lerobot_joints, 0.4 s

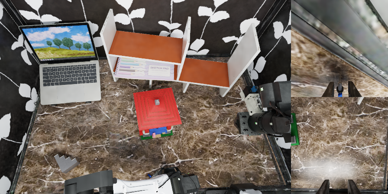R joints 2 66 77 -80 0 1, 231 -295 249, 37 0 -93, 1 -100 0, 29. L joints -83 114 72 -57 -12 54, 75 -3 19, 17 16 -97, -68 73 0, 22. Camera 22 40 818, 49 -2 -87, -3 -100 1
{"right_j1.pos": 1.9, "right_j2.pos": 65.9, "right_j3.pos": 77.4, "right_j4.pos": -79.6, "right_j5.pos": -0.1, "right_j6.pos": 1.0, "right_grip.pos": 30, "left_j1.pos": -82.9, "left_j2.pos": 113.6, "left_j3.pos": 72.0, "left_j4.pos": -57.1, "left_j5.pos": -11.5, "left_j6.pos": 54.1, "left_grip.pos": 23}

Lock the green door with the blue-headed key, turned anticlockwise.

{"right_j1.pos": 1.9, "right_j2.pos": 65.9, "right_j3.pos": 77.4, "right_j4.pos": -79.6, "right_j5.pos": -0.1, "right_j6.pos": 1.0, "right_grip.pos": 30, "left_j1.pos": -82.9, "left_j2.pos": 113.7, "left_j3.pos": 72.0, "left_j4.pos": -56.3, "left_j5.pos": -11.4, "left_j6.pos": 54.2, "left_grip.pos": 22}
